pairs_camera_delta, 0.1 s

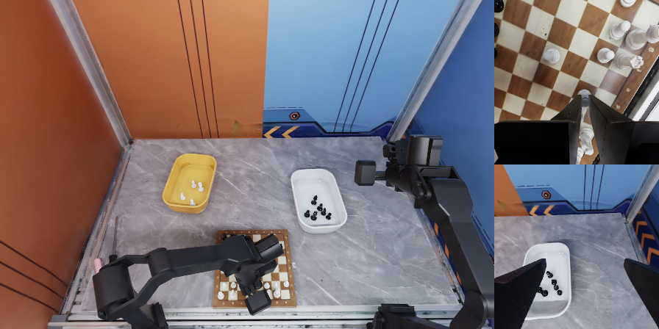R 362 9 752, 0 -19 98, 100 2 0, 86. L 6 344 805, 11 60 79, 41 70 -59, 6. Camera 878, 0 -65 -76

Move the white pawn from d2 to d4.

R: position x=+0 y=+0 z=+0 | L: position x=+2 y=-29 z=+7 rotation rx=+0.0 ry=+0.3 rz=+0.0 grip=-3
